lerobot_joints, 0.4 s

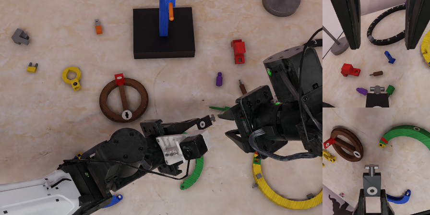R joints 29 69 62 -53 -18 93, 229 -121 209, 28 50 -82, -79 -37 -49, 34. L joints -58 90 34 40 -2 30, 237 -65 160, 54 -80 -27, -79 -37 -49, 19. Camera -6 -1 845, 39 0 -92, 0 -100 0
{"right_j1.pos": 29.3, "right_j2.pos": 69.1, "right_j3.pos": 62.1, "right_j4.pos": -53.1, "right_j5.pos": -17.8, "right_j6.pos": 92.9, "right_grip.pos": 36, "left_j1.pos": -58.4, "left_j2.pos": 90.2, "left_j3.pos": 34.2, "left_j4.pos": 40.2, "left_j5.pos": -1.6, "left_j6.pos": 29.8, "left_grip.pos": 20}

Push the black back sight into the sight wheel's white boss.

{"right_j1.pos": 28.9, "right_j2.pos": 68.7, "right_j3.pos": 63.4, "right_j4.pos": -54.9, "right_j5.pos": -18.1, "right_j6.pos": 92.5, "right_grip.pos": 36, "left_j1.pos": -58.4, "left_j2.pos": 90.2, "left_j3.pos": 34.2, "left_j4.pos": 40.2, "left_j5.pos": -1.9, "left_j6.pos": 29.8, "left_grip.pos": 8}
